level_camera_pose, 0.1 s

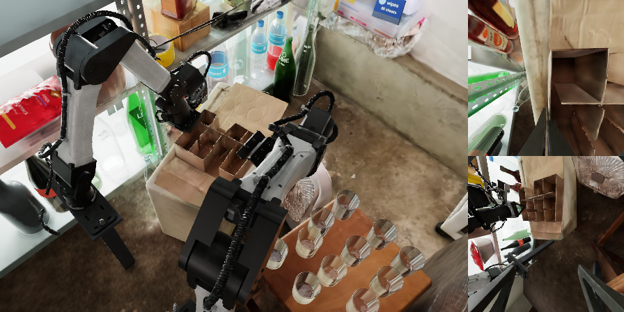R 51 715 450, -40 80 44, 66 59 -47, 93. L -135 904 707, 13 97 21, 84 1 -54, 2. Camera 960, 0 83 56, 100 0 0
R513679363460580544566559453093 L466726427513597521584501446002

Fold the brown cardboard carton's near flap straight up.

R506679367446571546558571459094 L466726427513597521584501446000
